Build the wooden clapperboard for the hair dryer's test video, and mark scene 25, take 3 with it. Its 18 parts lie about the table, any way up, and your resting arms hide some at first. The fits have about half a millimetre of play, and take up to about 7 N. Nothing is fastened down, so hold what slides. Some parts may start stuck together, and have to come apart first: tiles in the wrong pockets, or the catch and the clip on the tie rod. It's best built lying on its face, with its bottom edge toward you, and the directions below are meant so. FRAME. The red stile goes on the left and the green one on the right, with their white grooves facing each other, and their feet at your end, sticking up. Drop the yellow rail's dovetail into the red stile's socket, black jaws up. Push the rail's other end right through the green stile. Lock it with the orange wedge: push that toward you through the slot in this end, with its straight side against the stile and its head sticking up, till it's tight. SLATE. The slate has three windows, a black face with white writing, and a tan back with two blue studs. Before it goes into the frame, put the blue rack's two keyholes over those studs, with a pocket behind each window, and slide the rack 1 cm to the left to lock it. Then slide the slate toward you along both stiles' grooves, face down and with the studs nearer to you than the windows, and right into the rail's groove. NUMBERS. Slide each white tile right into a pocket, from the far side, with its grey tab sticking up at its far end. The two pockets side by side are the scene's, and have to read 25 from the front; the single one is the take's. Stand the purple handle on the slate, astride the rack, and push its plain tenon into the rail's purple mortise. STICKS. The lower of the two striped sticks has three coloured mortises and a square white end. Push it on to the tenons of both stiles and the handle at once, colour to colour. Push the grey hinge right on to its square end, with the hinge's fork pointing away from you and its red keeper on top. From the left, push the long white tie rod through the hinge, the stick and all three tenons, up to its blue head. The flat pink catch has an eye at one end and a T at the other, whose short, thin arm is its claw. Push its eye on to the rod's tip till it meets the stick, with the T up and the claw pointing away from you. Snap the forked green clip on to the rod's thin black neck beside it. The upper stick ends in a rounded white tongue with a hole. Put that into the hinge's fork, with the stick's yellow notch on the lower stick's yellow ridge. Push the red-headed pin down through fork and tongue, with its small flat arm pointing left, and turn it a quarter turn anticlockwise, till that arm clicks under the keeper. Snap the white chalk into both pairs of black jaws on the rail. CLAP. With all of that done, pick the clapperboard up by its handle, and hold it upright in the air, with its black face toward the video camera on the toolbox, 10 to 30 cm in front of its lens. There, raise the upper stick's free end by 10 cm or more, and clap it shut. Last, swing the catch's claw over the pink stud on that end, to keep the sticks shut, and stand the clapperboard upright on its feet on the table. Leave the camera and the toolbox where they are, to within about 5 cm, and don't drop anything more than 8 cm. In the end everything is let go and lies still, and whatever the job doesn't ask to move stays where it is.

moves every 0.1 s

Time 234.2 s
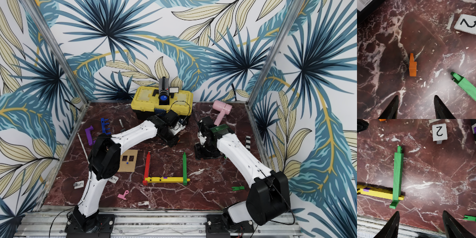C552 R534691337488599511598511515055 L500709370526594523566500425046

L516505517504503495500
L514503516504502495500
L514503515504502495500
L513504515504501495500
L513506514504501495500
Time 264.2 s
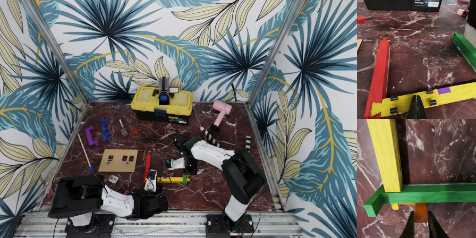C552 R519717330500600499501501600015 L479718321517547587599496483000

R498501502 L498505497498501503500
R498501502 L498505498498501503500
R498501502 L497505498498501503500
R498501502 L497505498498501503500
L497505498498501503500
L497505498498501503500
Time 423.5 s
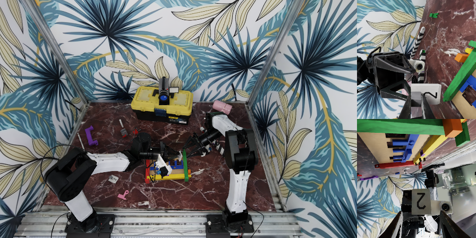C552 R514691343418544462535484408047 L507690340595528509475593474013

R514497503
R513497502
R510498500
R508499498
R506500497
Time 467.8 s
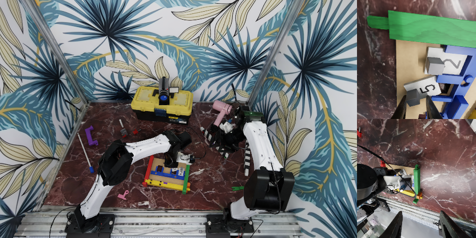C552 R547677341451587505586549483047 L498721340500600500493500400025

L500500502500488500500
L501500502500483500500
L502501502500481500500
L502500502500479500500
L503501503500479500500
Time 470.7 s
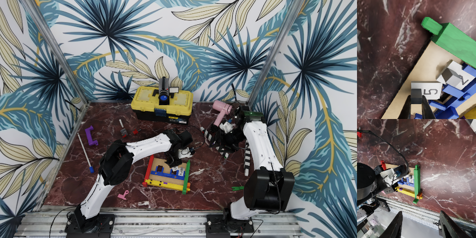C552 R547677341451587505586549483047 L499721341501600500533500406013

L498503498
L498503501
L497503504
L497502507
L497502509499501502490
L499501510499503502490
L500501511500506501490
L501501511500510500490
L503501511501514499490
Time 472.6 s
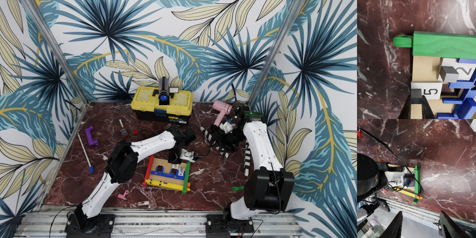C552 R547677341451587505586549483047 L502720345498600500487500401013

L505501503500507498490
L505501503500504498490
L505501503500503498490
L505501502500503498490
L505501502
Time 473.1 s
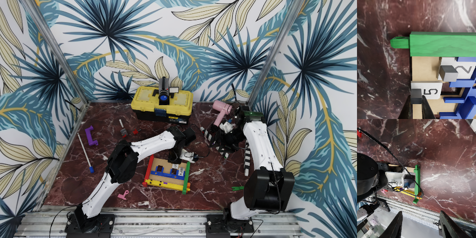C552 R547677341451587505586549483047 L502720345498600500483500401013

L504501502
L503501502
L503501501
L502501501
L502501501
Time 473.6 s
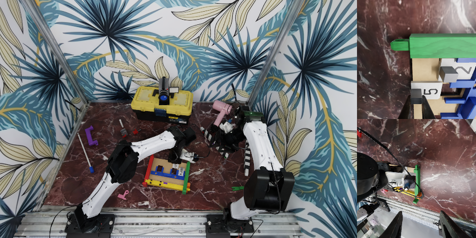C552 R547677341451587505586549483047 L503720345499600500482500402013

L502501501
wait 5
L499500499
L498500497500500499490
L497500496
L495500494500500498490
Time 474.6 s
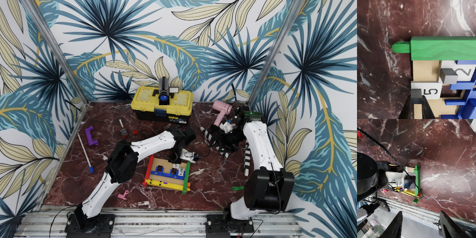C552 R547677341451587505586549483047 L504721345501600500482500402013

L495500495
L495500495
L495500495
L495500495
L495500495
L495500495
L495500495
L495500495
L495500495
L495500495
L495500495
L495500495
L495500495
L493500493
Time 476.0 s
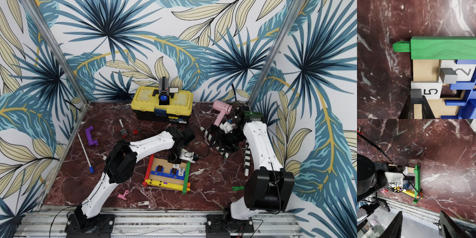C552 R547677341451587505586549483047 L503720345502600501482501402013

L492500492
L492500492
L492500492
L492501492
L492501492498500502490
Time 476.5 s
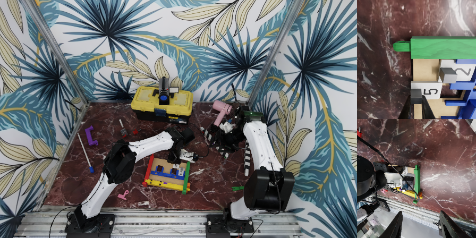C552 R547677341451587505586549483047 L503720345504600502482502402013

L492500492498500502490
L492501492498500502490
L492501492498500502490
L492500492498500502490
L492501492498500503490
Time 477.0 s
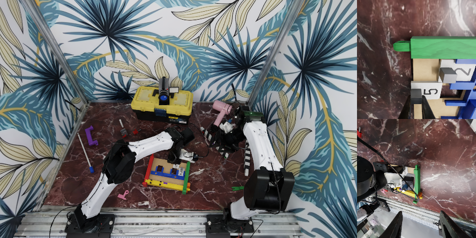C552 R547677341451587505586549483047 L503720345504600502482503402013

L492501492498500503490
L492501492498500503490
L492501492498500503490
L492501492498500503490
L490501491498500503490
L488501489498500503490
L488501489498500503490
L489501490497500503490
L488501490497500504490
L489501489497500504490
L489501489497500504490
L488501489497500504490
L488501490497500504490
L489501489497500504490
L489501489497500504490
L489501489497500504490
L488501490497500504490
L488501489497500504490
L488501489497500504490
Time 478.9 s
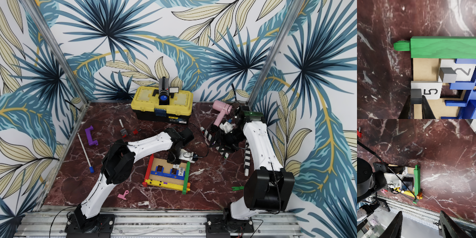C552 R547677341451587505586549483047 L503720345505600503482504402013

L487501488497500504490
L485501486496500504490
L485501487496500505490
L485501487496500505490
L485501487496500505490
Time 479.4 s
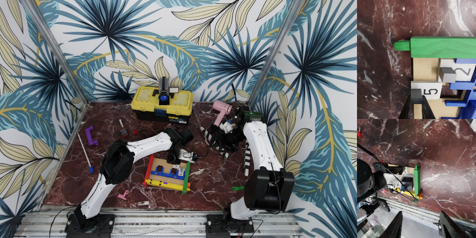C552 R547677341451587505586549483047 L503720345506600503482504402013

L485501487496500505490
L485501487496500505490
L485501487496500505490
L485501487496500506490
L485501487496500506490
L485501487496500506490
L485501487496500506490
L485501487496500506490
L485501487496500506490
L486501488496500505490
L486501488496500505490
L486501488496500505490
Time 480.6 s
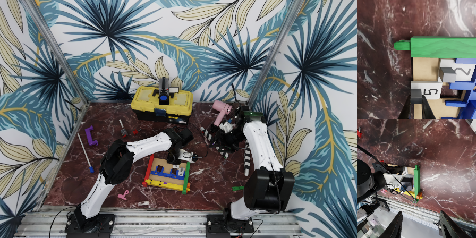C552 R547677341451587505586549483047 L503720345507600504482505402013

L486501488496500505490
L486501488496500505490
L486501488496500505490
L486501488496500506490
L486501488496500506490
L486501488496500506490
L486501488496500506490
L489501490496500505490
L491501492495500505490
L494501495495500505490
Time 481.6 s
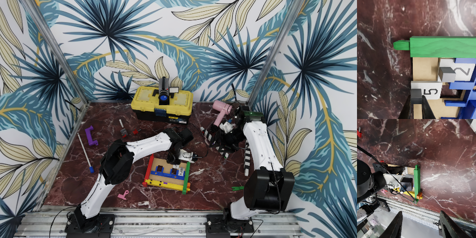C552 R547677341451587505586549483047 L503720345506600503482504402013

L497500497496500505490
L499500500497500504490
L501499502497500503490
L501499502
L501497503
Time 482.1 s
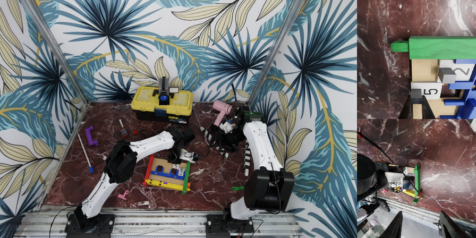C552 R547677341451587505586549483047 L503721345502600499482500402013

L500496505
L500494506
L501493507
L501494505
L502494506
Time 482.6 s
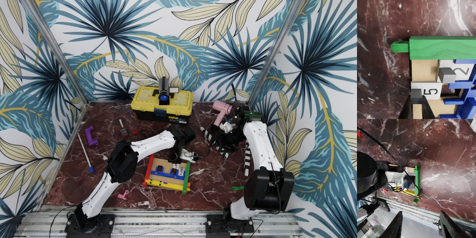C552 R547677341451587505586549483047 L503721345501600498482498402013

L501494505
L502494506
L502494506
L502494506502501498490
L501494505
L501494505
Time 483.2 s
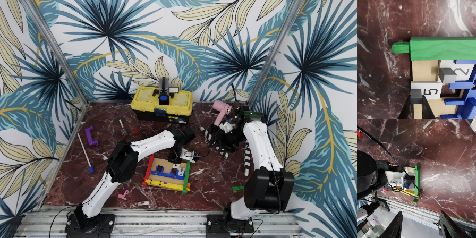C552 R547677341451587505586549483047 L504721345501600498481498402013

L500494504
L500494504
L501494503
L501494502
L502494502
L501495501
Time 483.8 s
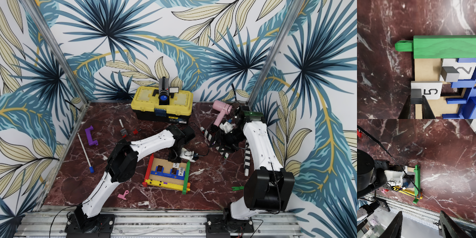C552 R547677341451587505586549483047 L504720346502600498481498402013

L501495501
L500496500
L500496500
L501496500
L501496500
L501496500
L501497500
L501497500
L501497500
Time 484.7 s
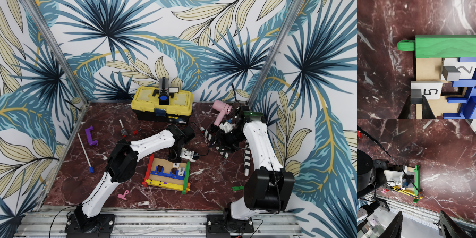C552 R547677341451587505586549483047 L504720346502600499481499402013

L500497500
hold
hold
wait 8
L498502497
L497503495
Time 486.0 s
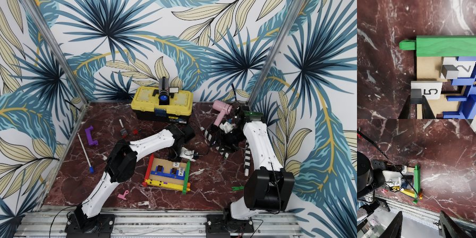C552 R547677341451587505586549483047 L503719346502600499481500402013

L496504492
L497503492
L498502495
L501501497
L502501498
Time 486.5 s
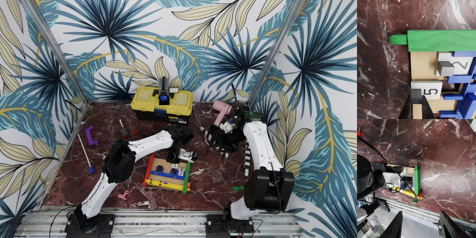C552 R547677341451587505586549483047 L502720345502600499481500402013

L501501498
L501501497
L501501497
L500501497
L500501498
hold
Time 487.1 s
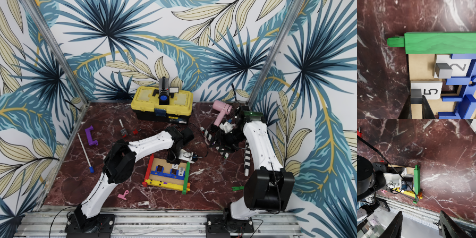C552 R547677341451587505586549483047 L502720344502600499482499402013

hold
hold
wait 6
L501500500500500499514
L501500500500500499505
hold
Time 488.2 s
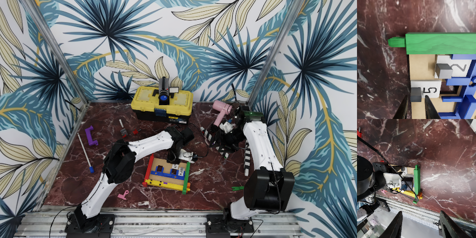C552 R547677341451587505586549483047 L502720344502600499482500402020

L500500500500500500495
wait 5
L499502498
L499503496
L499504495
L501503495
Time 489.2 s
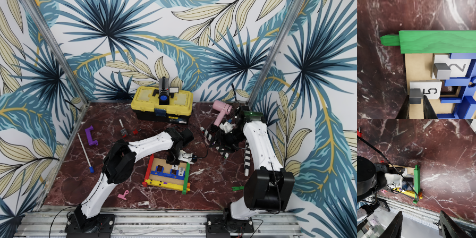C552 R547677341451587505586549483047 L501721343502600499482499402017

L502502495
L502501493
L502500495
L502499497
L502499500
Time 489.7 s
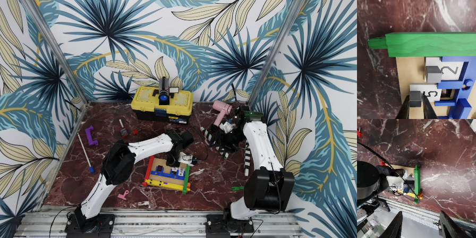C552 R547677341451587505586549483047 L502722341502600499482499402017

hold
hold
L501499499
L500499497
L500499496
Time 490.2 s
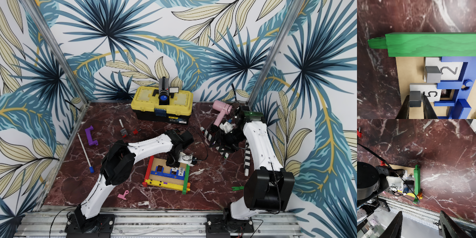C552 R547677341451587505586549483047 L501722341502600499482500402017

L500500495
L500500494
L499501492
L499500492
L500500493
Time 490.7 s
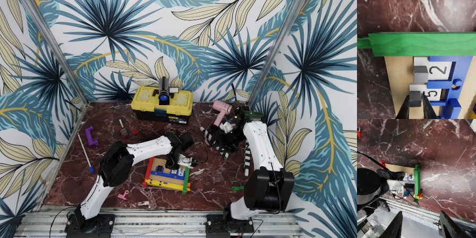C552 R547677341451587505586549483047 L501721337502600499482499402017

L500500493
L499501493
L500501496
hold
hold
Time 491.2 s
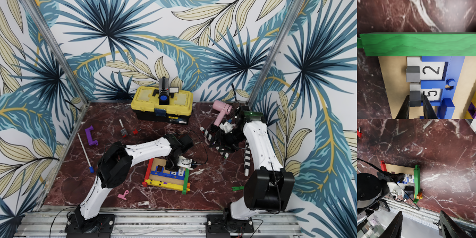C552 R547677341451587505586549483047 L501721336503600500482500402017

hold
L501500500
L501500502500500499500
L501500502500500499513
L501500502500500499513
L501498501499500500508
L500497501
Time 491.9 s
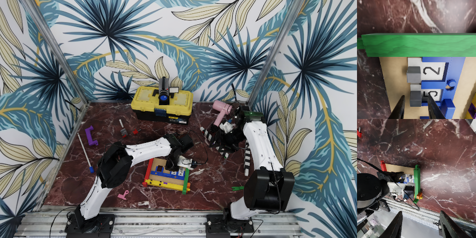C552 R547677341451587505586549483047 L501721336503600500482500402030

L500490502
L501483502
L500474502
L499467501
L483470503499495500500
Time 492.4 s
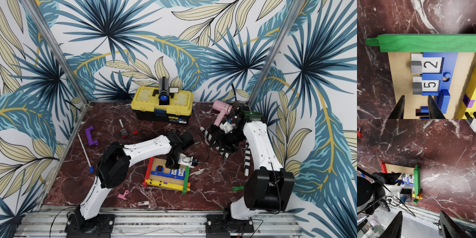C552 R547677341451587505586549483047 L501715337503600500482501402030

L469474505499489500500
L469484502499490501500
L462494505498486502500
L460501505498485502500
L456504504497484502500
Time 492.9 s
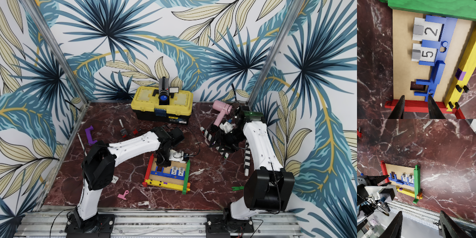C552 R547677341451587505586549483047 L488710337502600499496499400030

L456501507499482500500
L458498508500481499500
L462499505501482499500
L462499503500482499500
L460500501500481500500
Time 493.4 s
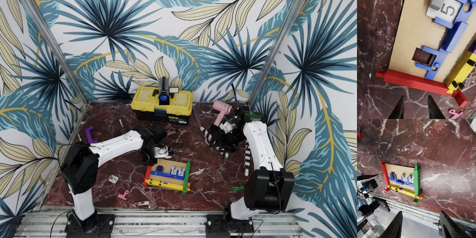C552 R547677341451587505586549483047 L471709338502600499519499402030

L464501501500483500500
L463501499500482500500
L461501498500481500500
L465501497500483500500
L464500496500482500500
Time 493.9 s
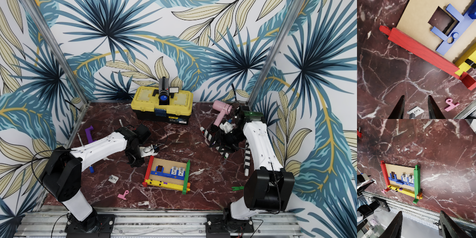C552 R547677341451587505586549483047 L455708336502600500541499409030

L463501494500480500500
L469502494499483501500
L467501493499481501500
L465501491499479501500
L458502489498476501500
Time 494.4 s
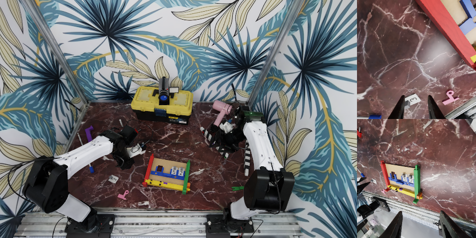C552 R547677341451587505586549483047 L442708333502600501562500422030

L459501492498474501500
L462501490498475501500
L464502485497475502500
L464503478496475502500
L467502476496476502500
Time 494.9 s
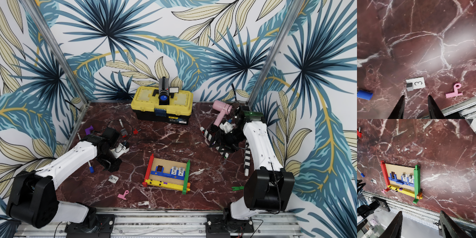C552 R547677341451587505586549483047 L427707329502600503584500446030

L474503479496481501500
L482510484496487501500
L488517489496492501500
L492521491496494501500
L494516496498496501500
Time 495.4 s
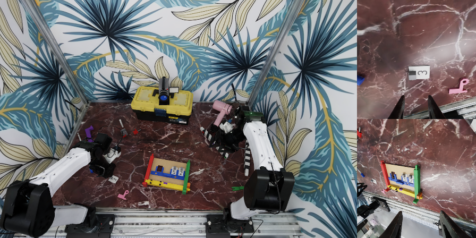C552 R547677341451587505586549483047 L421711323501600499591499458030

L496513500500497501500
L497512502
L497513502
L497513502
L497514501
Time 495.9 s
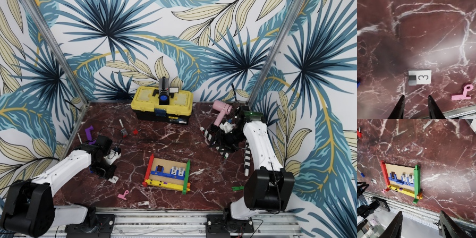C552 R547677341451587505586549483047 L421714323501600502591500459030

L497515500
L497512500497499501500
L497509500497499501500
L497507500497499501500
L496506499497499501500
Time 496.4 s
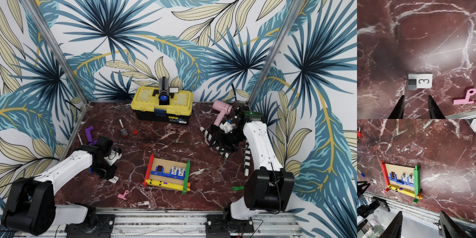C552 R547677341451587505586549483047 L421716324501600502591500459030

L496506499497499501500
L496506499497499501500
L497505499
L498503499
hold
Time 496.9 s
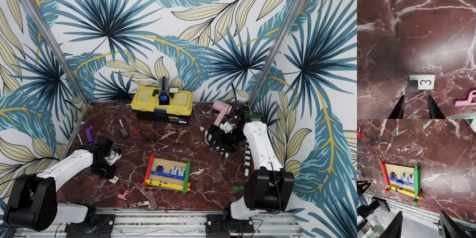C552 R547677341451587505586549483047 L421717324501600499592499461030

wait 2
L499506499
L498510499
L497512499
L498508501
L500506502
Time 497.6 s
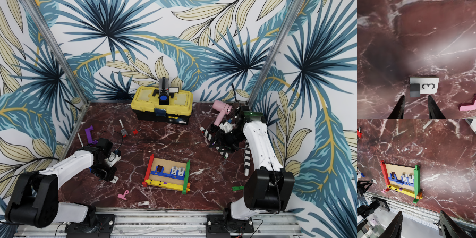C552 R547677341451587505586549483047 L420720323501600498592499461030

L501506503
L501509501
L500510501
L500508501
L501504502
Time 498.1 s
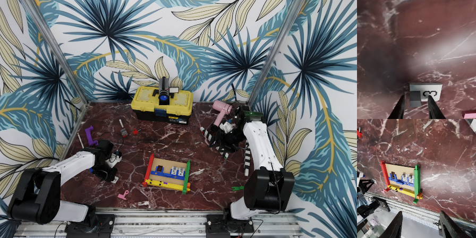C552 R547677341451587505586549483047 L420723323501600498592499461030

L501502502
hold
hold
hold
hold
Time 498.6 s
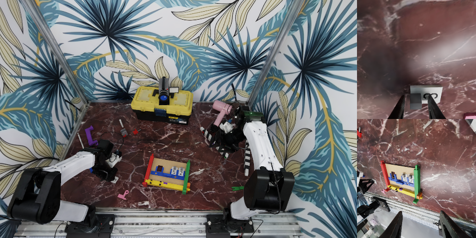C552 R547677341451587505586549483047 L420724324501600499592499461030

L500500499500500501476
L500500499500500501476
L500500500500500500489
L500500500500499500494
L500500500500500500494
L501500499500500500494
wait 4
L501485501
L501471502500501500490
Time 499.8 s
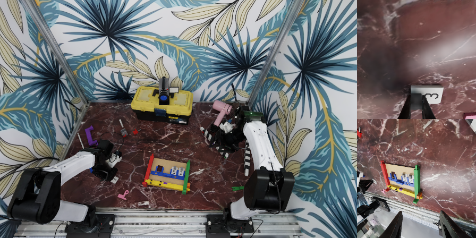C552 R547677341451587505586549483047 L420723323501600498592499461013

L510461514500509500490
L519456527502516500490
L527463530501522500490
L527472526498525500490
L518483514497519501490
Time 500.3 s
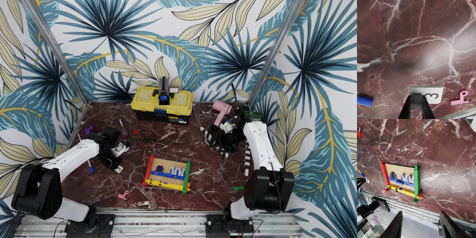C552 R547677341451587505586549483047 L428710334501600502582500443013

L520485514498520500490
L524485515498522500490
L532485522499526500490
L536487524500528499490
L538490523500528499490
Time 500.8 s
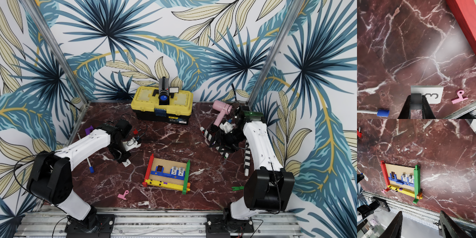C552 R547677341451587505586549483047 L439706341500600500563500422013

L539492522500528500490
L529494516500521500490
L529496515500520500490
L531497515500521500490
L529497516500518499490
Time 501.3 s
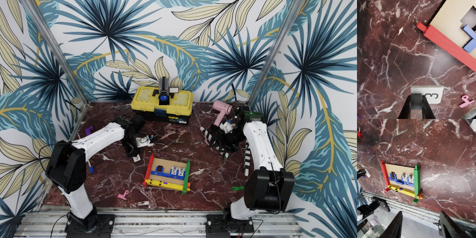C552 R547677341451587505586549483047 L452706348500600500539500408013

L534499515500520499490
L536500514500520499490
L534500513500519499490
L537504511500520499490
L537506510499520500490
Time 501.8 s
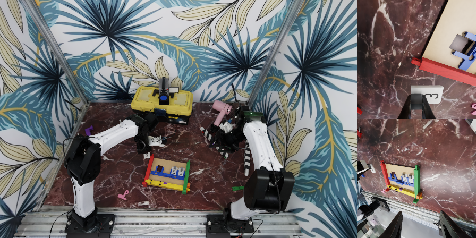C552 R547677341451587505586549483047 L465708353501600501517501402013

L536507511499519499490
L538510509500519499490
L537511507499519500490
L537511507500519499490
L527507505500514499490
